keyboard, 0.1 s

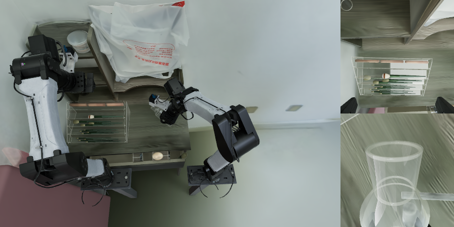R -16 787 403, -41 91 8, 43 11 90, 46. L -323 559 413, -1 89 45, 100 -1 4, 95. Camera 858, 1 88 48, 100 -1 0

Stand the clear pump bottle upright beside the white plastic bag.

R> d3 r1 w2 i1 j4 x4
